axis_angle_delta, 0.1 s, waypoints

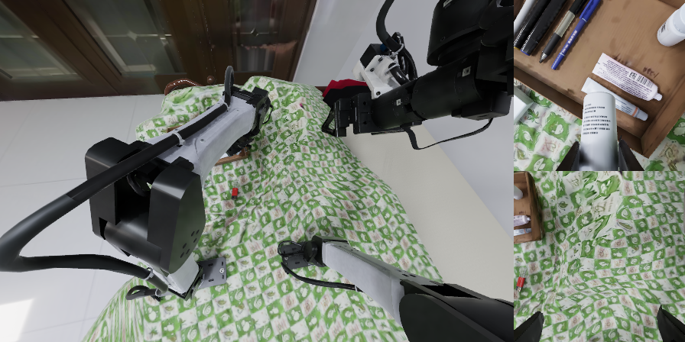R 278 -233 326, 46 1 -89, 0 -100 -1, 92. L 380 40 125, 29 32 -90, 60 -79 -9, 29. Camera 89 17 568, 39 -13 -91, -15 -99 7

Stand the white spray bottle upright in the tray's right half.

right position: 0.0 0.0 0.0; rotation: 0.11 -0.92 -0.37 0.1; gripper: 9.2
left position: 2.4 0.6 0.2; rotation: -0.65 0.33 0.69 14.4; gripper: 1.9
